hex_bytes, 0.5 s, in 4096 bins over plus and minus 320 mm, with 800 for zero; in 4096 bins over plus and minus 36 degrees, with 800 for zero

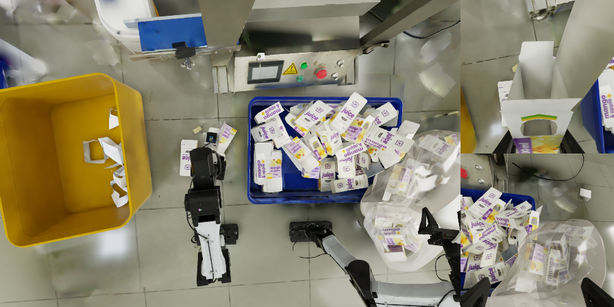R 681 648 -255, 17 64 75, 98 -20 -6, 95. L -16 780 -91, 7 93 35, 99 -2 -14, 43. Camera 1063, 6 99 -11, 100 -6 0

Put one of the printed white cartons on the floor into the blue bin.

8008008008008008000007A49B480D7A57BEA4C908
